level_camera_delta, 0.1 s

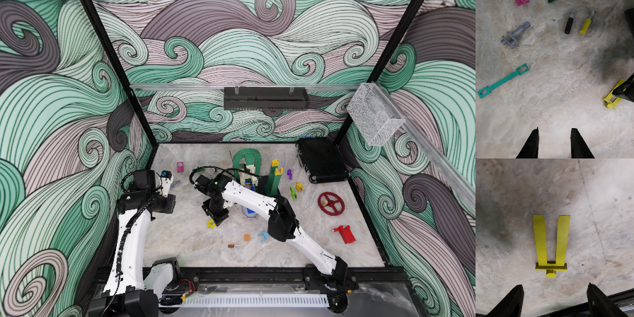R -106 834 352, -20 96 -17, 67 1 -74, 63. L -268 698 360, 6 89 46, 99 0 -14, 31. Camera 887, 0 76 64, 100 0 0

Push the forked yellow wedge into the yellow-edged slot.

R503503503499501499499 L500500500500500500501
